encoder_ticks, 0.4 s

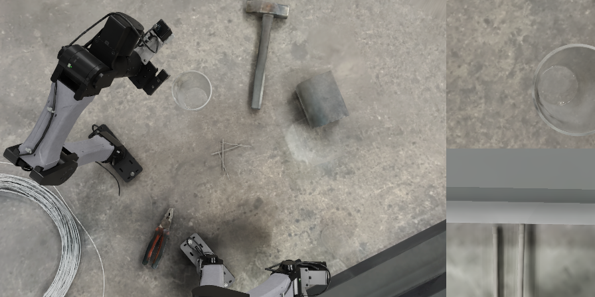R joints -38 88 39 -29 27 63, 164 -443 19, -14 -45 -88, -97 23 3, 2. L joints 11 77 98 -84 5 10, 274 273 313, 45 1 -89, 0 -100 0, 92. Camera 241 -27 1134, 3 4 -100, 76 -65 0
1621,3055,2495,1717,2351,2764,2,2177,2921,3168,1087,2110,2163,92

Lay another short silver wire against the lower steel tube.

1620,3057,2499,1723,2343,2764,0,2177,2921,3168,1087,2110,2163,92
